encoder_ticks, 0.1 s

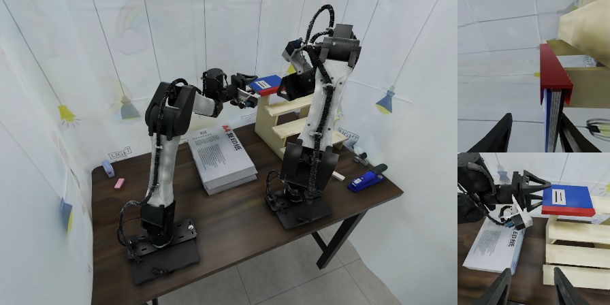R joints -43 46 82 -89 -39 -39, 161 -233 344, 77 14 -62, 18 -98 1, 49. L joints -40 121 82 42 40 90, 379 -231 262, 17 -98 5, 5 -4 -100, 54. Camera -376 142 678, 69 -24 -68, -34 -94 -1
1562,2566,2978,1037,1609,1599,49,1591,3419,2984,2522,2504,3075,54

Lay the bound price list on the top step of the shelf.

1562,2566,2978,1037,1609,1599,50,1593,3421,2971,2496,2506,3071,55
